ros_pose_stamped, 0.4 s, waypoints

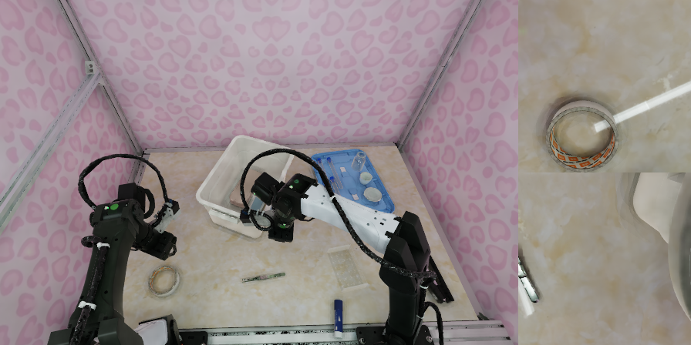R 263 4 141, 9 13 -99, 99 -15 7, 25. L 214 318 169, 15 -13 -98, -40 -91 6, 54. Camera -112 52 885, 63 0 -77, -2 -100 -2
right_pose: {position: {x: 0.2633, y: 0.0037, z: 0.1410}, orientation: {x: -0.755, y: -0.650, z: -0.077, w: 0.022}}
right_gripper: {position: 0.0253}
left_pose: {position: {x: 0.2137, y: 0.3184, z: 0.1687}, orientation: {x: 0.974, y: -0.203, z: 0.088, w: 0.048}}
left_gripper: {position: 0.0540}

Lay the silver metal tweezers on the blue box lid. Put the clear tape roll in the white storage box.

right_pose: {position: {x: 0.1872, y: 0.0422, z: 0.1158}, orientation: {x: -0.658, y: -0.753, z: -0.010, w: 0.005}}
right_gripper: {position: 0.0249}
left_pose: {position: {x: 0.1567, y: 0.3603, z: 0.1374}, orientation: {x: 0.973, y: -0.214, z: 0.084, w: 0.024}}
left_gripper: {position: 0.0539}
